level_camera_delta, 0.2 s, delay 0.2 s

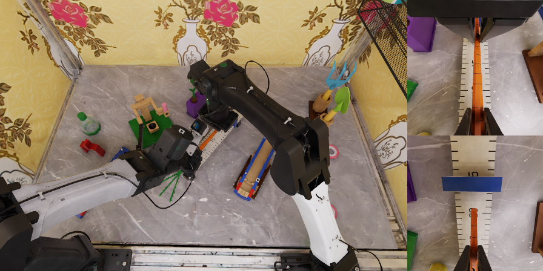R 33 622 376, 3 100 8, 78 2 -62, 8. L -35 626 293, 43 73 53, 78 0 -62, 14. Camera 726, -2 87 49, 100 2 0

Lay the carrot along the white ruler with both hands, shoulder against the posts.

R497518501497501500497 L497513501500500501497
